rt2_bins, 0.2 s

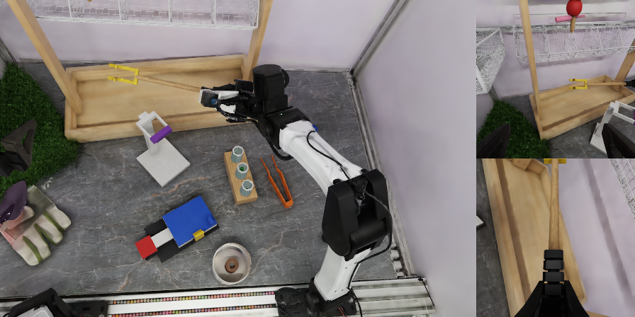R 506 -60 194, 61 65 -46, 70 -17 69, 20. L 326 333 346, 95 -25 -17, -25 -97 -1, 90. Camera 5 -6 865, 42 -13 -90, -6 -99 11

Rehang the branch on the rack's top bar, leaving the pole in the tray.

0 144 133 117 126 127 131 255 128 128 128 128 128 128 0
